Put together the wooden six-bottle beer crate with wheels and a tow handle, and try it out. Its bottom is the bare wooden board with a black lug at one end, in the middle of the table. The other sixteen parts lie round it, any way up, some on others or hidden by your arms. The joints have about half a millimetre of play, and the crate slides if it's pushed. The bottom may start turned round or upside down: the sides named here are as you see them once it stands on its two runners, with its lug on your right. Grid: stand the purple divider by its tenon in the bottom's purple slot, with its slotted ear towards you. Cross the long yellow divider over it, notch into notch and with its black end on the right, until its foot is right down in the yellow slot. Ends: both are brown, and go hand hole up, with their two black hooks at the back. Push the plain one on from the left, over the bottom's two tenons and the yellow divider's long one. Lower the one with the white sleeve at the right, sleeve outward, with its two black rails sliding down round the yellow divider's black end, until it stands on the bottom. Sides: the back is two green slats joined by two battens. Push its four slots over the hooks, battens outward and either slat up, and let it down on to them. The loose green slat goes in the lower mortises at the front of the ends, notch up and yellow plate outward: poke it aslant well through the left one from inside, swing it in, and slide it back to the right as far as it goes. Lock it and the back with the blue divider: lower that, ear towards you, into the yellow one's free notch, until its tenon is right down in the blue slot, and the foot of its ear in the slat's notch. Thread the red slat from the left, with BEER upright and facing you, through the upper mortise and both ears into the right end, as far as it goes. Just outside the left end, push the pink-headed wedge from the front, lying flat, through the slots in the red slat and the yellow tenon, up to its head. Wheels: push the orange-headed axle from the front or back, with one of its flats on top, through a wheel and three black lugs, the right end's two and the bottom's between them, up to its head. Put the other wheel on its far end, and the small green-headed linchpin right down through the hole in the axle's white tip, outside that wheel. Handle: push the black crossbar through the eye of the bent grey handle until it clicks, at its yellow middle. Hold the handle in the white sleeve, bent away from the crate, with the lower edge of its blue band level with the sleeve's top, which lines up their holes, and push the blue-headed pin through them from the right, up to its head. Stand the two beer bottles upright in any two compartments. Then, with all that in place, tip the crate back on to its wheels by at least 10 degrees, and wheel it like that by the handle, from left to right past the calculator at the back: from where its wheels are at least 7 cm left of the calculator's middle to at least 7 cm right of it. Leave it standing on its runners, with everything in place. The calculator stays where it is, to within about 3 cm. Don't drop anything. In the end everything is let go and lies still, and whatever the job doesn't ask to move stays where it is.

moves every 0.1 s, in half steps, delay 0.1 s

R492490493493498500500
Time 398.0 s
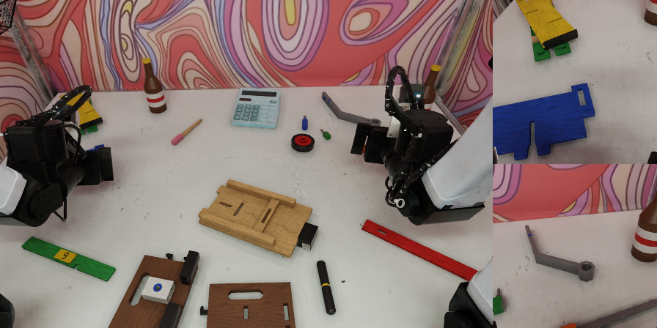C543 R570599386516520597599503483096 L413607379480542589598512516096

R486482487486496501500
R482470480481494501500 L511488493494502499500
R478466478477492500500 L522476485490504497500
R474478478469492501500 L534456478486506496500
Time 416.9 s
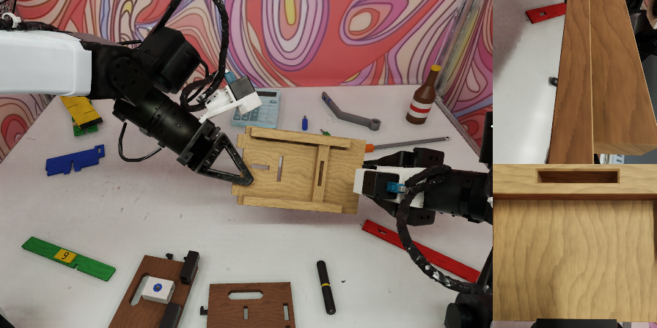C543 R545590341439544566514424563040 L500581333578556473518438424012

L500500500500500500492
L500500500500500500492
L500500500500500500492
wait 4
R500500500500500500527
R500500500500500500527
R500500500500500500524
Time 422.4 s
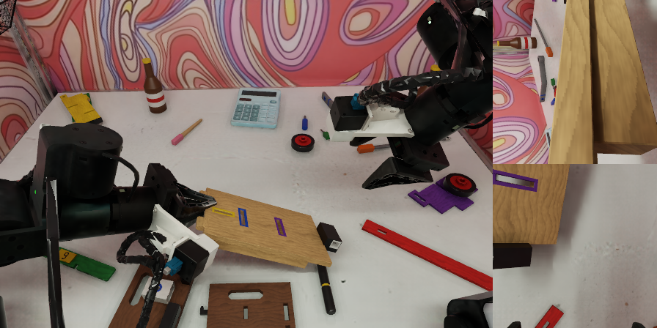C543 R540579335454586522494473596066 L486590329576546546464589471008

R492508477463500481500 L486472531542492495492
R497510482470500485500 L486476529534490494492
R498510480470500485500 L487474527534490494492
R497508477468500484500 L487472527535490492492
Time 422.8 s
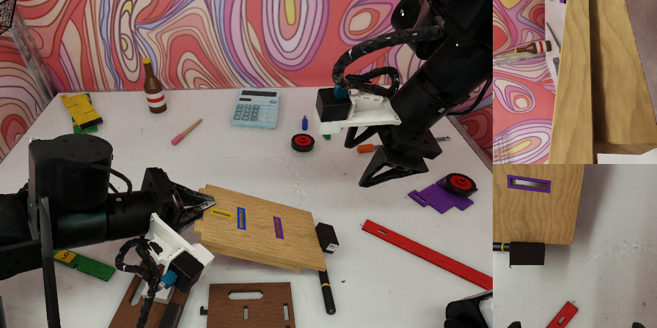C543 R538578335460591510493486599066 L486590329579539548462592487008

R498506480475500488500 L487474527528488491492
R500510479480500491500 L488476528519486490492
R506512478486500492500 L490472529513484489492
R505510480490500494500 L490474529511484490492
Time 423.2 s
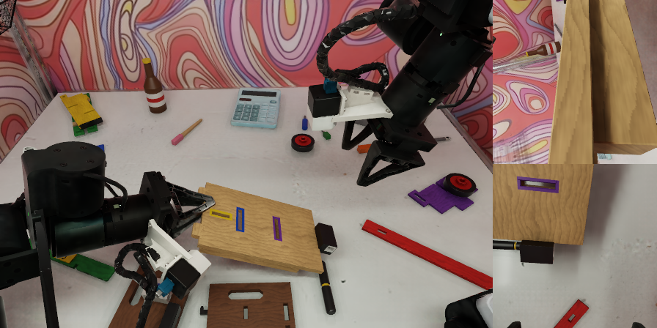C543 R538578334463593503493495600066 L486589329580534549462593497008

R505508484491498495500 L487480527507484492492
R504508486491498495500 L487482527507482492492
R503508488493498496500 L488486525506484494492
R501506491 L490490517503488495492
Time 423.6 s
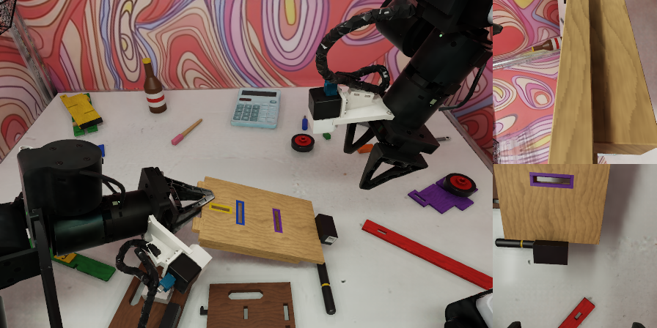C543 R538578333465594500493497600066 L485588331579531552464593499008

R500504496 L494494510500492496492
L497498505
hold
hold
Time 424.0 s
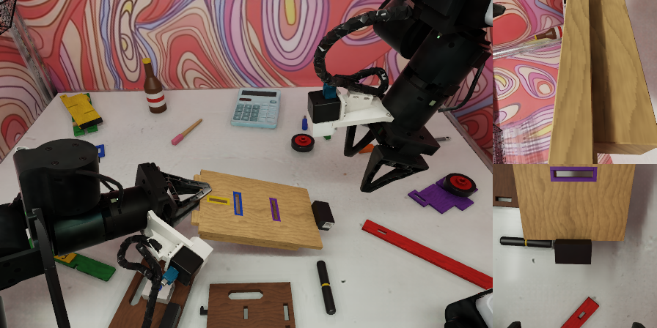C543 R538579332466594499493499600066 L484586333577529556466594499008

hold
hold
hold
hold
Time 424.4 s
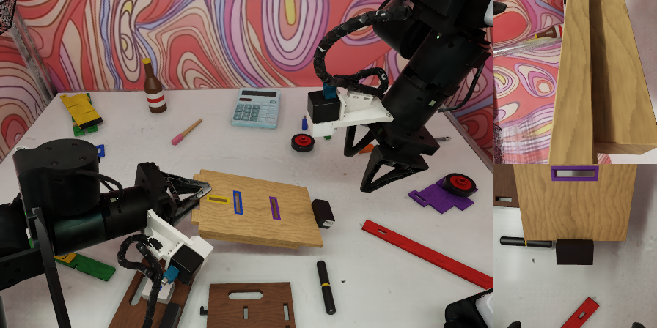C543 R538579332466594499493499600066 L484586333577529557467594498008

hold
R491526499
R482550499
R473574498501502498500
R471572506
R472560516509504501500
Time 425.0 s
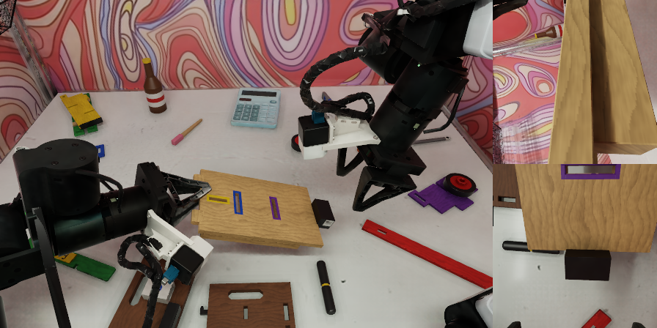C543 R536588329468594494491504600066 L484586333577529557467594498008

R481532521511504502500
R482526522511504502500
R484528519508504502500
R487534511506502501500
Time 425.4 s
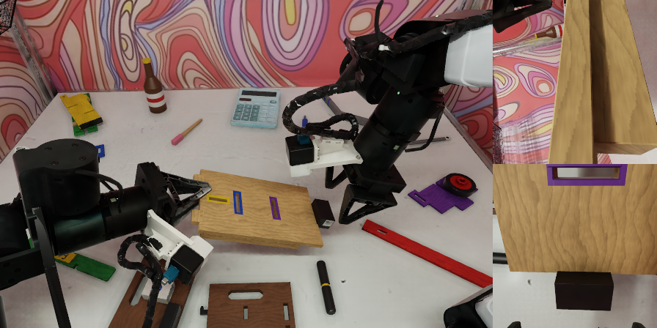C543 R533594330468595496492501600066 L484586333577529557467594498008

R488530509
R488522512
R488518512
R489518510
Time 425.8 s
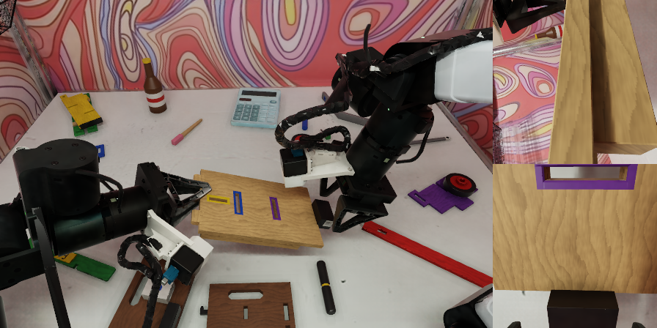C543 R531599330468595497492501600066 L484586333578529556467594498008

R492520507
R492520507
R494516506
R496510507
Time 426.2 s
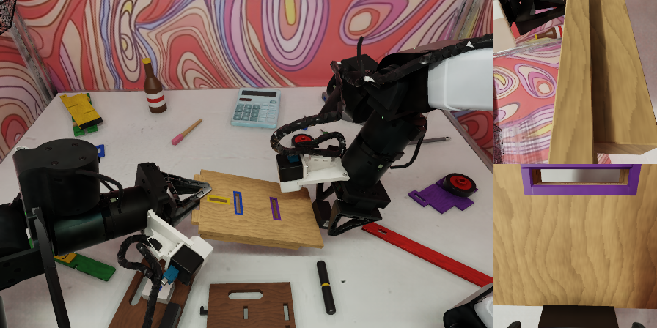C543 R530601331468595498493500600066 L484586333578529556467594498008

R497504505
R497504505
R498504503
R498504503
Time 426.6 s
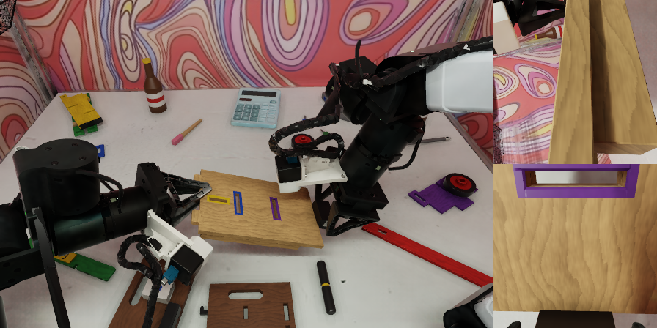C543 R530602331467595498493499600066 L484586333578529556467594498008

hold
hold
hold
hold
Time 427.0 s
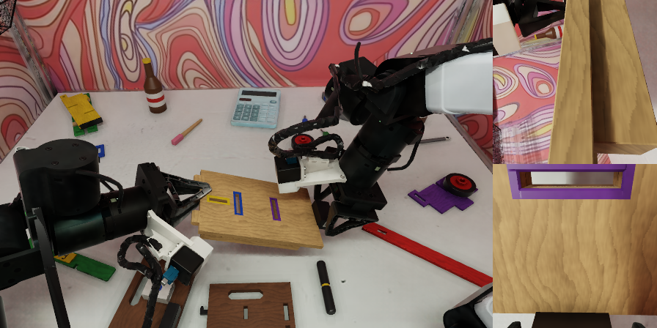C543 R530602331467595499493499600066 L484586332578529556466594498008

hold
R501500498500500500460
R501500498498500499460
R500500500500500500460
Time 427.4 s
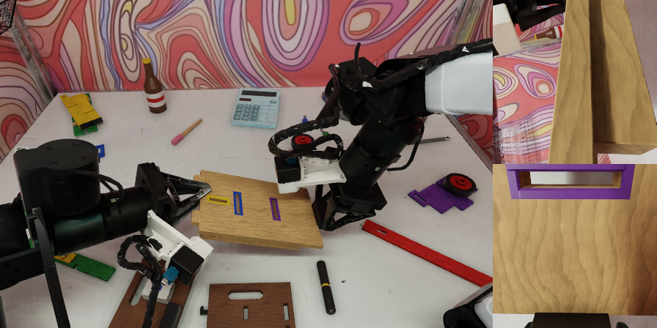C543 R530602331467594499493499600043 L484586333577529556466594498008

R501498503500500500461
R501498503500500500460
R502498501500500500460
hold
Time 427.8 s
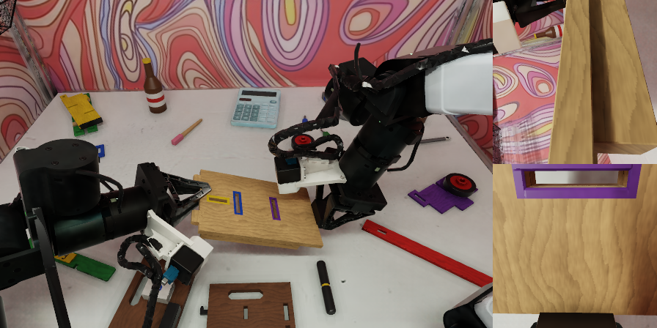C543 R530602331467594499493499600040 L484586333577529556466594498008

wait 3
L500500500500500500530
L500500500500500500530
L500502500499500502523
R495494501 L497506501
R494494503 L497508501
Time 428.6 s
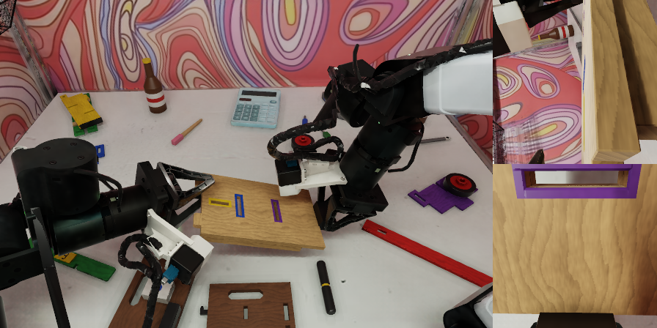C543 R530603331469595498493500600040 L485585332578527556468595499037

R494494503 L497508501
R494494503 L497508501
R494494503 L496506502
R494494503 L496502502
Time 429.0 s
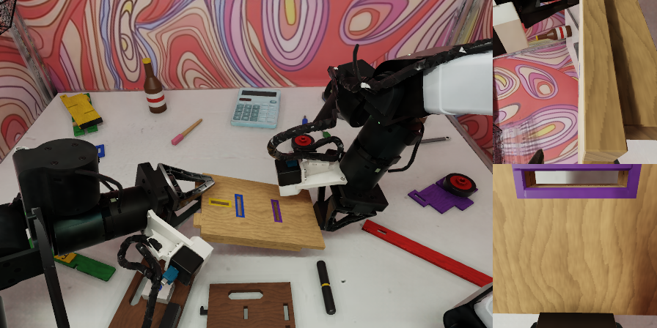C543 R530603331469595498493500600040 L485586332578529556467594498037

R494494503
R494494503 L499496502
R495494501 L489492496
R495496501 L478488487
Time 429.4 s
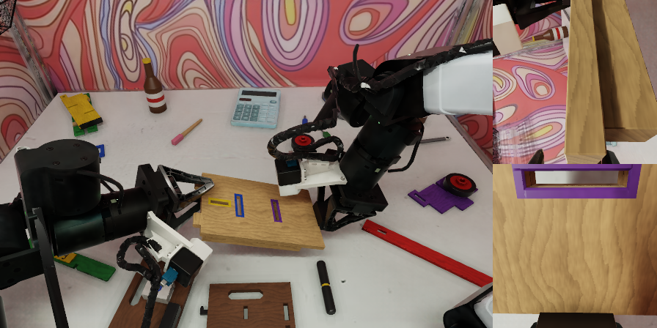C543 R530603331469595498493500600040 L484587332578530555466594497037

R511498504497508498490 L465486477
R528500507492518493490 L459496471
R545502510488526488490 L459512471496500507500
R554506506484530484490 L461528472494500510500
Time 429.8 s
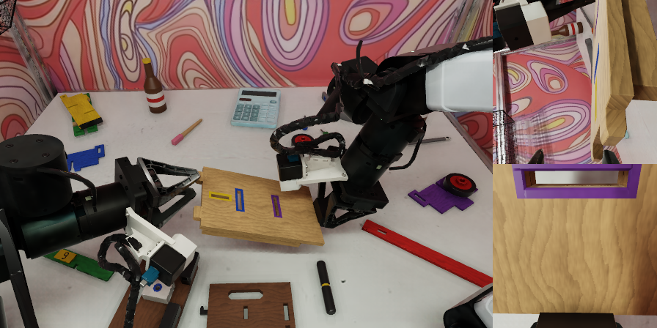C543 R531602332467595498496500600040 L480579329579523557471596501037

R564510501477534480490 L473542482490500513500
R574512499471538474490 L483548490489500515500
R583512497468542472490 L491548495490500513500
R586512492466544471490 L494542499491500511500
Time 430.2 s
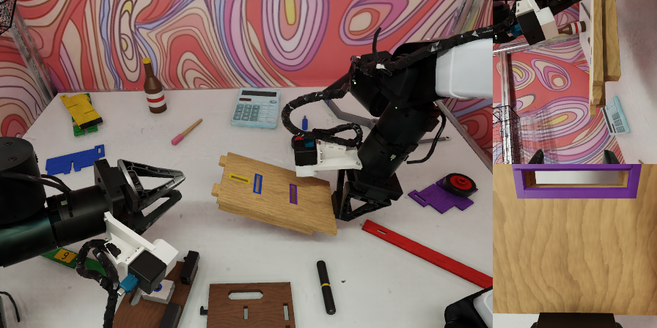C543 R539601335471596496513508599040 L476578326579523557471596501037

R586510488464542470490 L496534500495500509500
R583508484463542469490 L497530501496500507500
R583506488462540466490 L498526499497500505500
R584504491461538463490 L499516497
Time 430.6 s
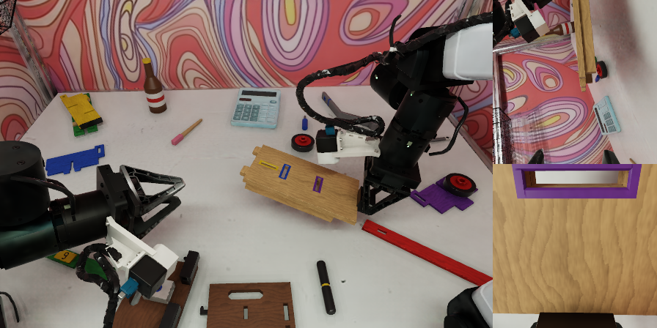C543 R549602337479597489535519592040 L476581326578527557468595499037

R564512514468524460490 L501504498
R542518536476510458490
R525520533482502464490
R499522530492490470490
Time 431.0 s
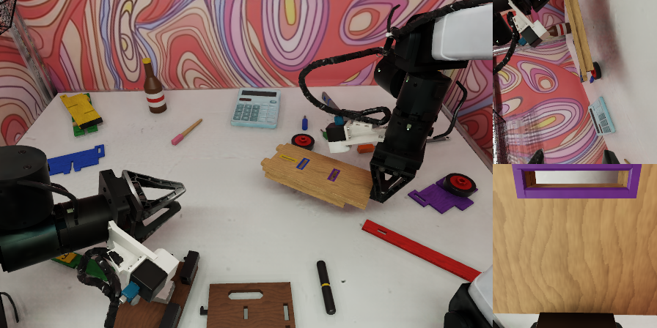C543 R556603344489598481549522585040 L475583326577529556467594498037

R478522526500480477490
R468522530502476480490
R457524535507474483490
R451526536511472485490
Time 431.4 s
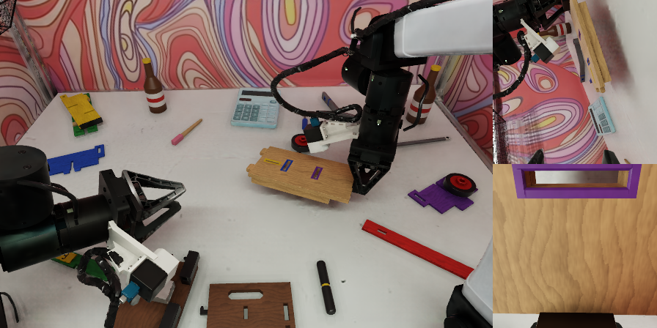C543 R550605351497598482541517590040 L476583326578529556467594498037

R458524529512474488490
R452522527513472489490
R449522528515472490490
R449520524514472492490
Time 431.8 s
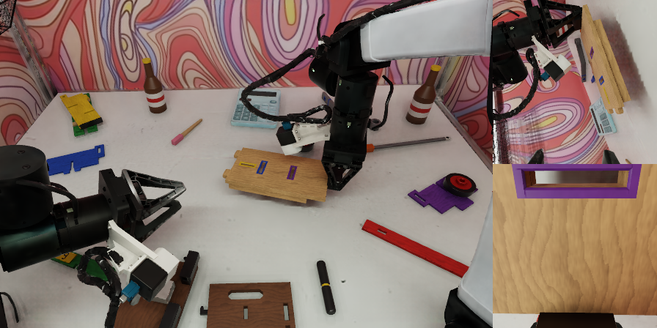C543 R539607355499599490528510595040 L476583326578528556467594498037

R457520519511476493490
R469518514509480492490
R472518512509482492490
R472516512509484492490
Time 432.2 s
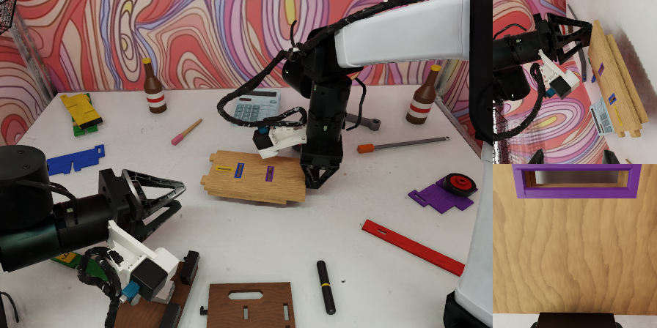C543 R530608358498600496516504599040 L476583326578528556467594498037

R472516509509484492490
R485528510506488490490
R498536508504492489490
R508536507503496488490
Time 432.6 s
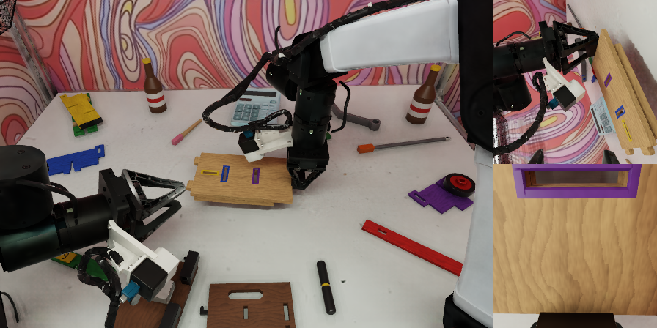C543 R524609359497600500509500600040 L476583326578528556467594498037

R512538503501498487490
R516540496498498487490
R518546492496498486490
R520546489496498486490
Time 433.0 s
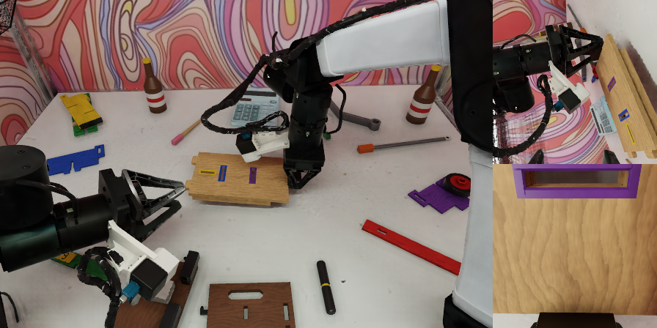C543 R523611361496600502508498600040 L476583326578528556467594498037

R519544490496498486490
R519542490496498486490
R518540492498498487490
R519536490496498486490
